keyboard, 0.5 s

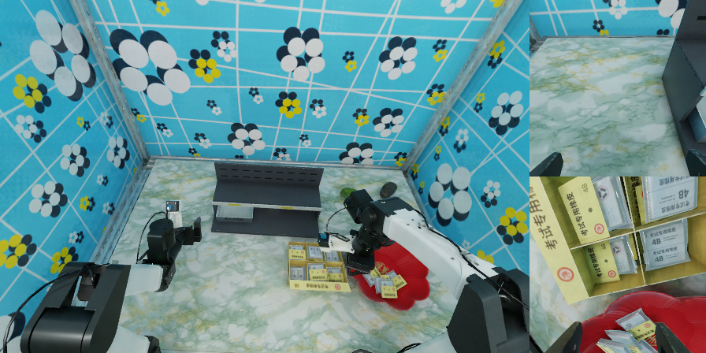R 271 695 300, -5 100 -6, 28 7 96, 55. L -244 715 448, 1 40 92, 100 -1 -1, 93. Camera 797, 2 74 67, 100 -3 0

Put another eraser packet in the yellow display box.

R> d83 r3 s20 k1 e42 j5 z7
